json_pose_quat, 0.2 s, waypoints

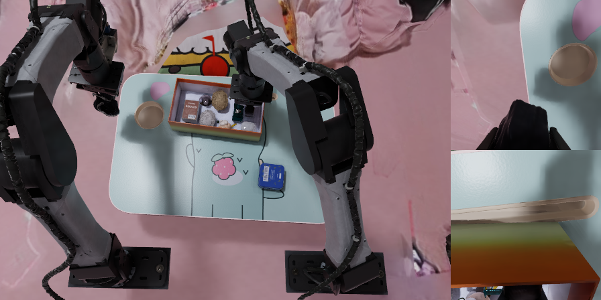R 409 -52 53, 1 -4 -100, -12 -99 4, 17. L 391 292 147, 1 13 -99, -11 -99 -13, 44. Camera 57 3 819, 28 1 -96, 2 -100 0
{"right": {"position": [0.409, -0.052, 0.053], "rotation": [0.019, 0.998, -0.059, 0.007], "gripper": 0.017}, "left": {"position": [0.391, 0.292, 0.147], "rotation": [0.065, -0.996, 0.054, -0.001], "gripper": 0.044}}

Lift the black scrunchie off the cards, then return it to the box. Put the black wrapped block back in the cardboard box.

{"right": {"position": [0.406, -0.052, 0.036], "rotation": [0.022, 0.998, -0.055, -0.002], "gripper": 0.013}, "left": {"gripper": 0.038}}
